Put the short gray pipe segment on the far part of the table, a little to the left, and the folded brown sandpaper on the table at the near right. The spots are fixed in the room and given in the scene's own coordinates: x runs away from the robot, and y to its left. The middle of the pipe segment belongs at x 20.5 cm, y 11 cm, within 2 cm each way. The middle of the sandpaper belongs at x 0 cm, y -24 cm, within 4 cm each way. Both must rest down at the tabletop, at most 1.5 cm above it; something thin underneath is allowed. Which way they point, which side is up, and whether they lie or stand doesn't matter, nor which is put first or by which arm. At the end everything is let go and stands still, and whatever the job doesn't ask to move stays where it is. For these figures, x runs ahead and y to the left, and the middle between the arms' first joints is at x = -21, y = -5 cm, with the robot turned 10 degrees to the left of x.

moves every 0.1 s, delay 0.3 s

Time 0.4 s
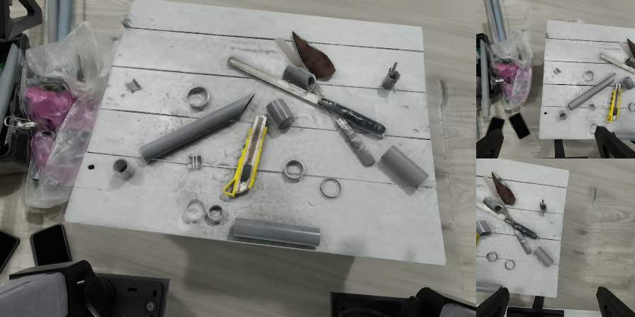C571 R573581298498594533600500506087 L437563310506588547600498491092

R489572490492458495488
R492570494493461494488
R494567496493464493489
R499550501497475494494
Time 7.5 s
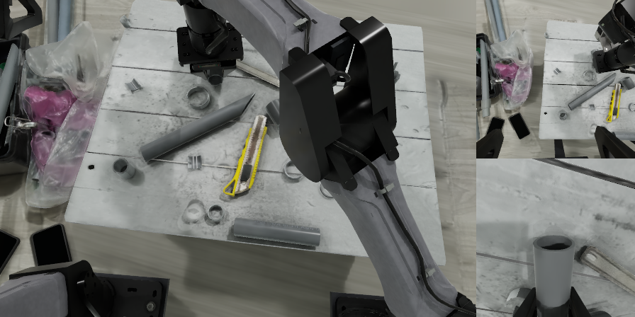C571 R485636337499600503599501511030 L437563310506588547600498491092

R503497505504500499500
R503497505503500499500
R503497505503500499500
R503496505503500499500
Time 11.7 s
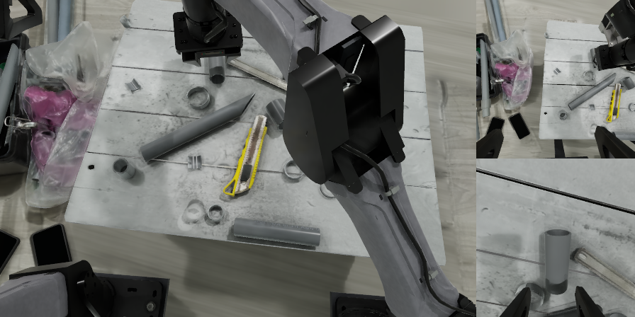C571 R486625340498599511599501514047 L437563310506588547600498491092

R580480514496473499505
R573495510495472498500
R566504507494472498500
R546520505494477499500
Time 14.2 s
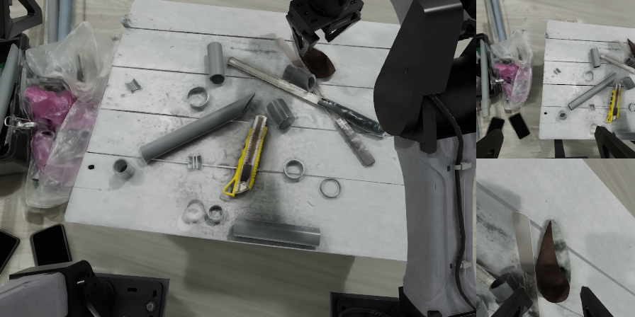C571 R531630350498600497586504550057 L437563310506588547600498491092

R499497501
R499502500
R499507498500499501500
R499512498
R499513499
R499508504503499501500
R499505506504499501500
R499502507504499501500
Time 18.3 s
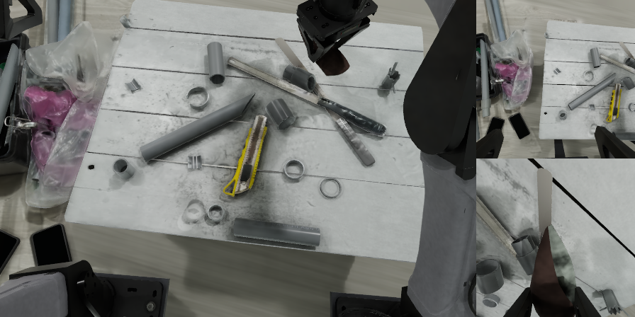C571 R534620331497599490585508551042 L437563310506588547600498491092

R532487441507509499500
R532488439507508499500
R532488437506508499500
R532493436506506499500
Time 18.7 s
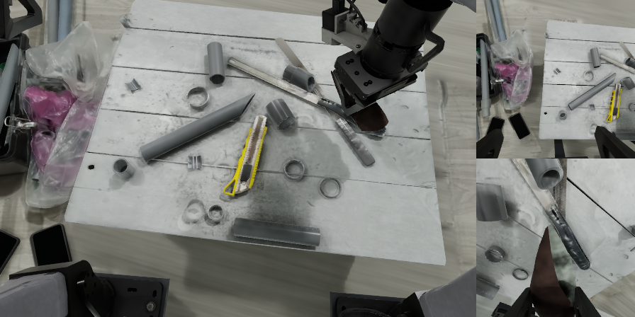C571 R544616306496600492589507545042 L437563310506588547600498491092

R531499436504504498500
R525514448503502498500
R519527461
R513532480
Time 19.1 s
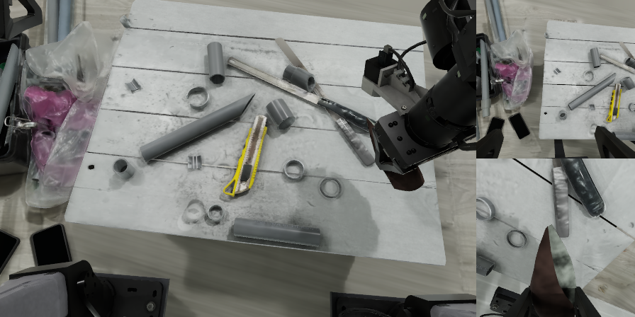C571 R554616284495600496592506538042 L437563310506588547600498491092

R509531494503499498500
R507523506505499498500
R507519509505500498500
R506514508504500498500
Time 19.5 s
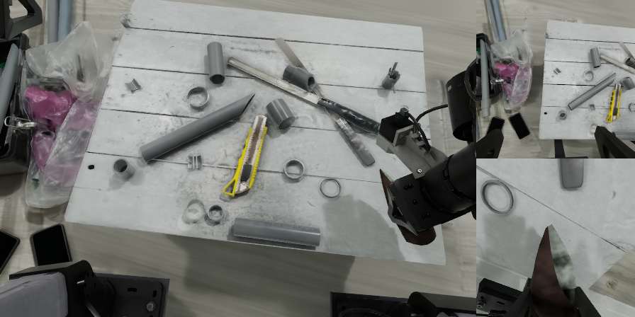C571 R557627271495600494592507538042 L437563310506588547600498491092

R506512506503501498500
R505508505502501498500
R505506504
R505504503
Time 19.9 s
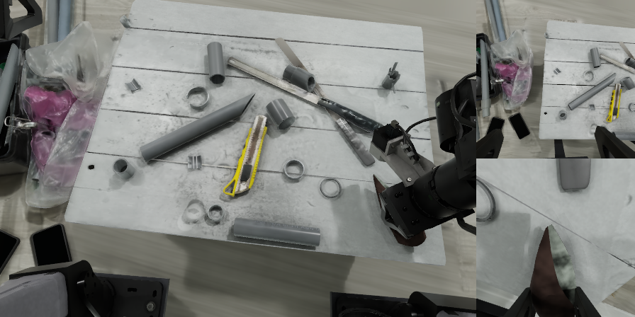C571 R557633273495600497592506539042 L437563310506588547600498491092

R505503501
R505501500
R505499500
R505498500
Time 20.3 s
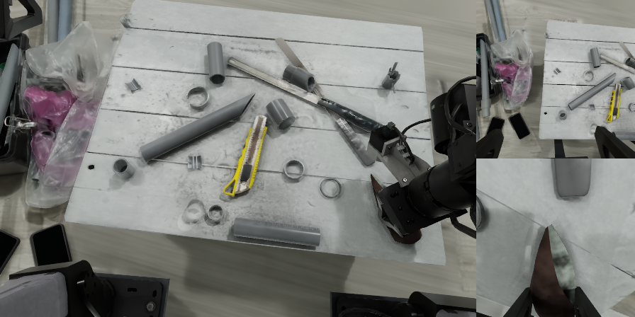C571 R557636274495600498592505539042 L437563310506588547600498491092

R505498499
R504498499
R503498499
R503498499
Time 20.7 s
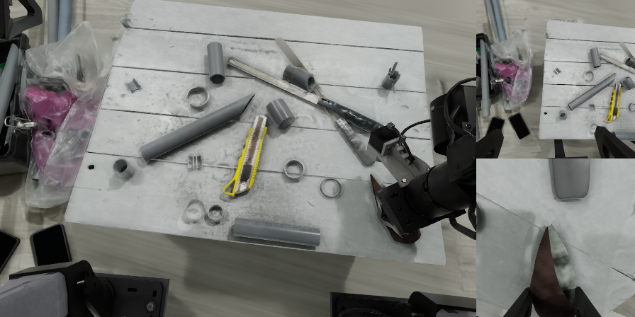C571 R558636274495600498592505539042 L437563310506588547600498491092

R502498499
R501498499
hold
hold
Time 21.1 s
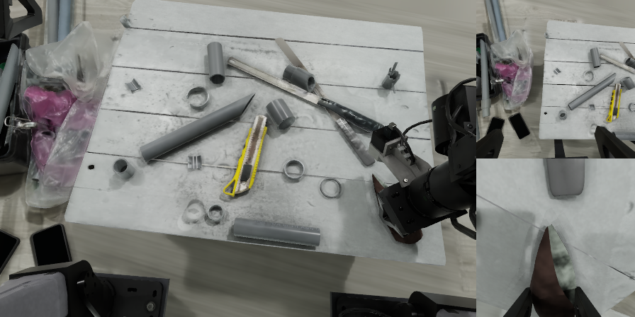C571 R558636274496600498592505538042 L437563310506588547600498491092

hold
hold
hold
R500498502
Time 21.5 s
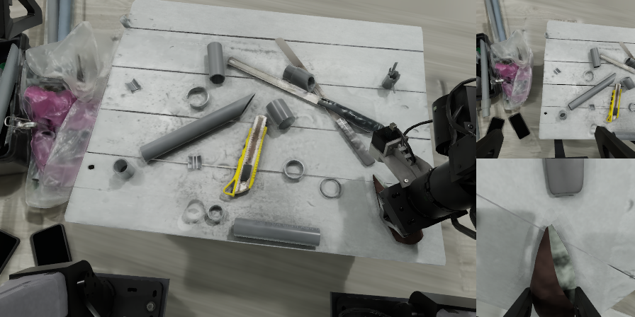C571 R558636273496600497592505538042 L437563310506588547600498491092

R500498502
R500499502
R500499502
hold
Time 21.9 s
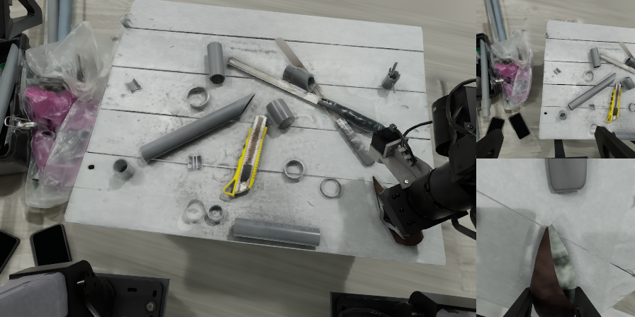C571 R558636273496600497592505538042 L437563310506588547600498491092

R500499501501500500521
R500500501501500500521
R500500501501500500513
hold
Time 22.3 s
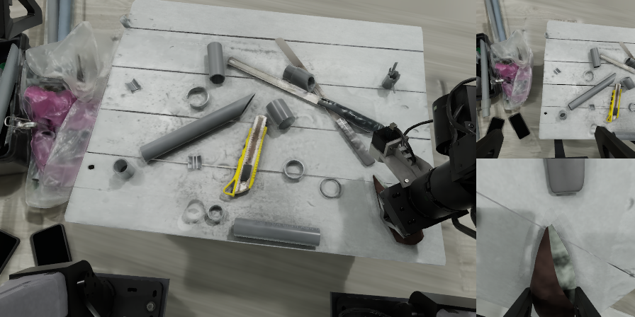C571 R558636273496600497592505538048 L437563310506588547600498491092

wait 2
R500493500
R500485500
R500469500
R500457499
R499450495497500500531
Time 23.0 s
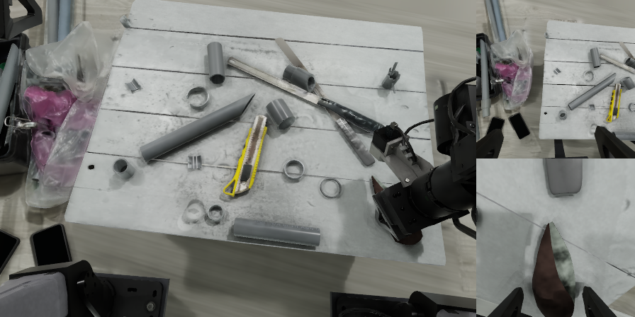C571 R558634274496600499592504538062 L437563310506588547600498491092

R499448490495500500531
R498466486493500501516
R498484484493501501500
R498499484493501501500
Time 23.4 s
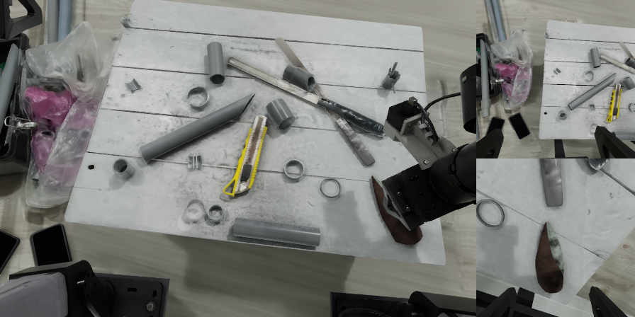C571 R559618278497600504592501538091 L437563310506588547600498491092

R498502488495500500500
R499501493497500500500
R499501494
R499502496
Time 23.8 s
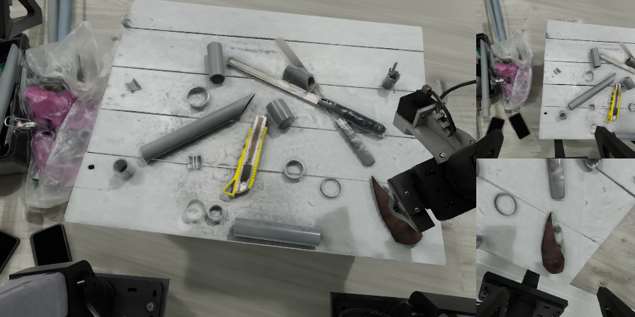C571 R559614275496600500592503538091 L437563310506588547600498491092

R499502497
R500502498
R500501498
R500502498
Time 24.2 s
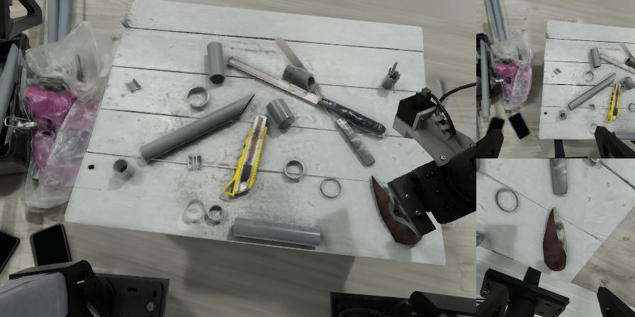C571 R559614274496600499592504538091 L437563310506588547600498491092

R499502498
R500502499
hold
hold
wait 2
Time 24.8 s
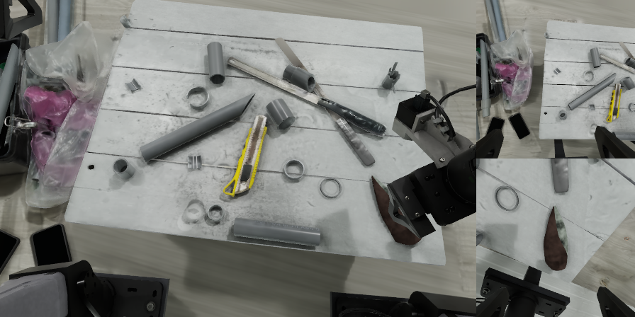C571 R559614274496600498592504538091 L437563310506588547600498491092

hold
hold
hold
hold
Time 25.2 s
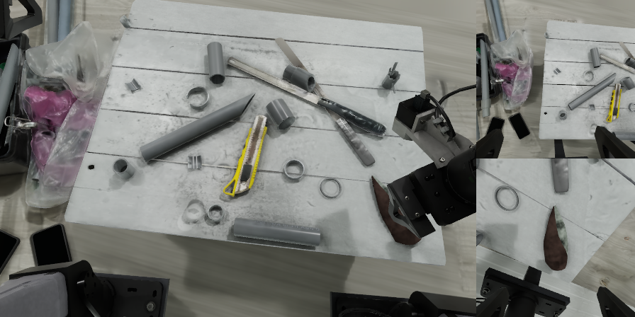C571 R559614274496600498592504538091 L437563310506588547600498491092

hold
hold
hold
hold
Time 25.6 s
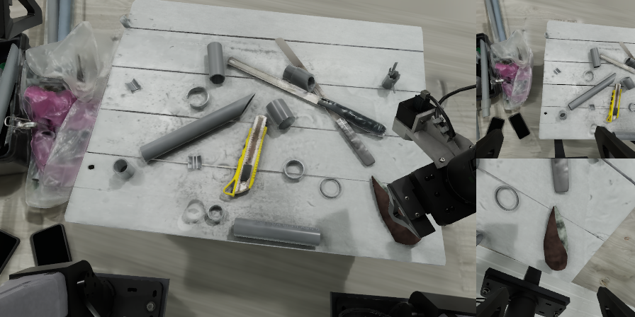C571 R559614274496600498592504538091 L437563310506588547600498491092

hold
hold
hold
hold
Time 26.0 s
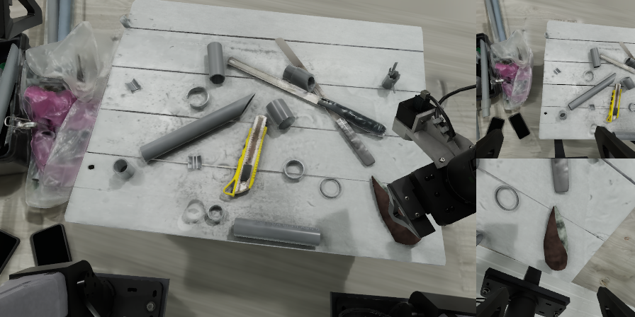C571 R559614274496600498592504538091 L437563310506588547600498491092

done
